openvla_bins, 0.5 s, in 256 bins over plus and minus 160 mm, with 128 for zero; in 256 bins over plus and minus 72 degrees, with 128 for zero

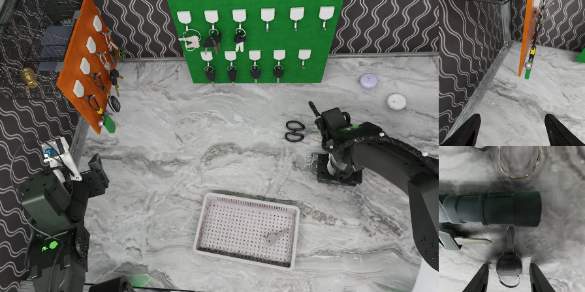R 293 87 883, 13 40 91, 98 9 -18, 41. L -303 37 755, -17 -57 81, 96 -27 1, 68. Camera 868, -11 -45 -89

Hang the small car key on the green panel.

128 129 128 127 128 128 84 128 128 128 128 128 128 190
